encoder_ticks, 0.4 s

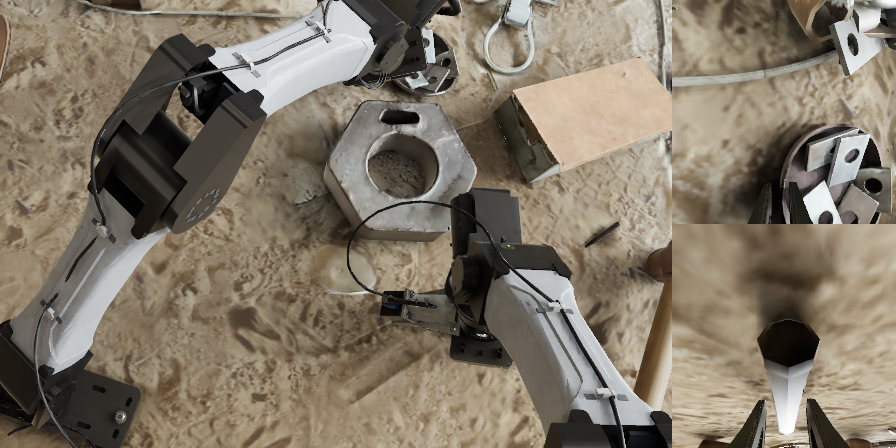R joints 17 87 42 -48 19 -80, 219 -219 12, 6 -32 -95, 99 13 2, 31. L joints -26 136 109 -35 -6 -53, 516 -3 21, 46 -10 -88, 41 -86 31, 14. Camera -2 4 851, 32 -2 -95, 30 -95 12
2245,3034,2528,1504,2262,1137,31,1751,3592,3285,1644,1975,1440,14

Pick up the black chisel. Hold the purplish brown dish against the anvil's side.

2245,2991,2581,1405,2254,1138,43,1760,3550,3296,1592,1980,1448,22
